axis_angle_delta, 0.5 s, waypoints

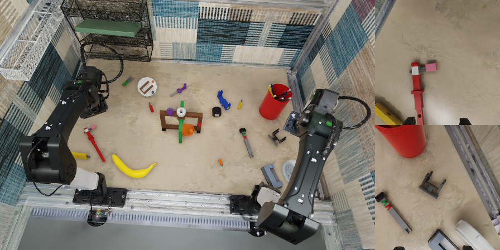R 219 -396 264, 47 -22 -85, -42 -91 0, 46. L 297 364 161, 26 32 -91, 54 -83 -13, 35. Camera -184 -28 946, 49 1 -87, 6 -100 2

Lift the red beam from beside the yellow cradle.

right rotation: 0.36 0.84 0.40 0.1; gripper: 4.6
left position: -3.6 2.9 -5.6; rotation: -0.72 0.68 0.14 16.0; gripper: 3.6
